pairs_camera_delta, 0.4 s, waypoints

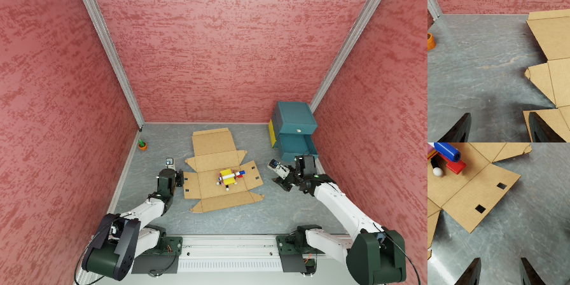R 307 168 842, -33 11 94, 61 -73 30, 40. L -204 149 883, -5 -35 93, 100 -2 5, 66. Camera 869, 2 -64 -77

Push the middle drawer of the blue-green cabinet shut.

R: position x=+36 y=-14 z=+3 rotation rx=+8.0 ry=+1.7 rz=+10.2 grip=+1 | L: position x=-44 y=-49 z=+4 rotation rx=+5.6 ry=+1.5 rz=+1.0 grip=+1
